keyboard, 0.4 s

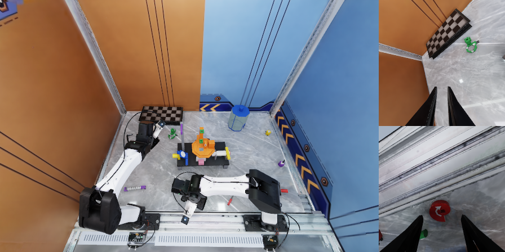R 15 864 218, -3 100 2, -91 -3 40, 69. L -223 694 518, -14 63 77, 71 60 -36, 20. Camera 897, -1 77 64, 100 1 0

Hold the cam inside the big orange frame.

R> d4 f7 s1 l1 L> x1
